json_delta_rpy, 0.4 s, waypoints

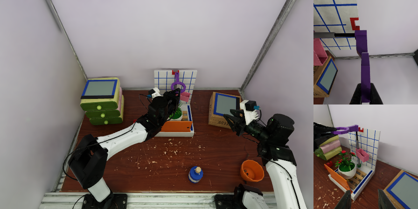R 299 -252 307, 79 57 -21, 59 -81 0, 38. L 407 -33 335, 87 -50 0, -1 -2 100, 10. Camera -117 54 883, 63 2 -78, 1 -100 -1

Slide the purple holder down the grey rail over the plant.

{"right": {"position": {"x": -0.2, "y": 0.3, "z": 0.1}, "rotation": {"roll": 0.0, "pitch": 0.0, "yaw": 0.1}, "grip": 0.42}, "left": {"position": {"x": 3.8, "y": -1.4, "z": -22.5}, "rotation": {"roll": 1.0, "pitch": 1.4, "yaw": 0.0}, "grip": 0.00}}
